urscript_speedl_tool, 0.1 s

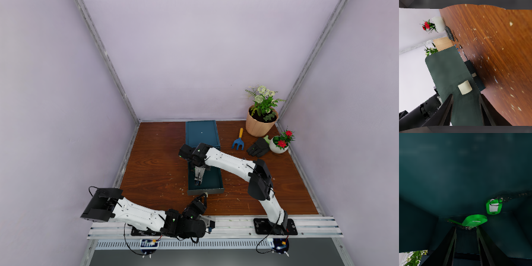R 16 745 404, 12 91 41, -98 3 22, 31. L 9 758 226, 46 35 81, -47 87 -11, 46. Camera 867, 0 76 65, 100 1 0

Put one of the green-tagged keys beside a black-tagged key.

speedl(in_tool([-0.015, -0.084, -0.081, -0.09, 0.04, -0.02]), a=5) # right
rq_move(176) # right
speedl(in_tool([0.000, 0.000, 0.000, 0.00, 0.00, 0.00]), a=5) # left
rq_move(124) # left
